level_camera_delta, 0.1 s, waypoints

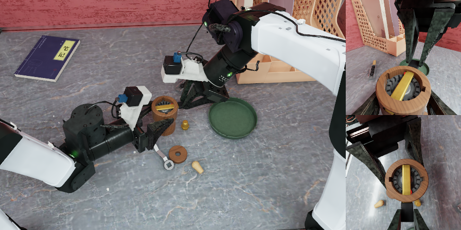R 31 557 415, -59 79 -15, -19 5 98, 16. L -27 579 399, 81 13 57, 58 -5 -81, 60. Camera 714, 0 83 56, 100 0 0

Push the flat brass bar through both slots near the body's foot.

R485502497500505501495 L499503499499499501459
